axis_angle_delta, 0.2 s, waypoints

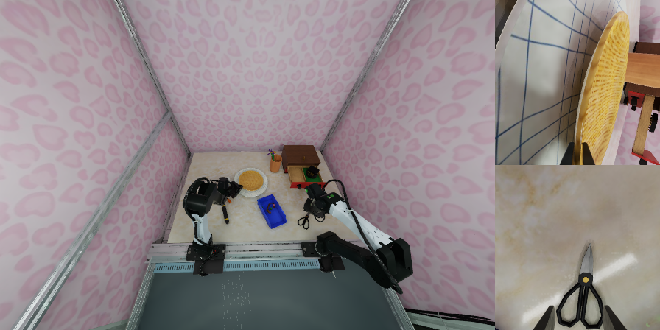R 184 -280 90, 24 -12 -96, -53 -85 -3, 36. L 386 121 33, 57 -66 -49, 31 -37 87, 6. Camera -134 87 887, 64 -1 -77, -2 -100 -1

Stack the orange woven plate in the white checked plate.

right position: -0.5 -0.2 -1.0; rotation: -0.33 -0.37 -0.87 5.7; gripper: 3.6
left gripper: 0.0
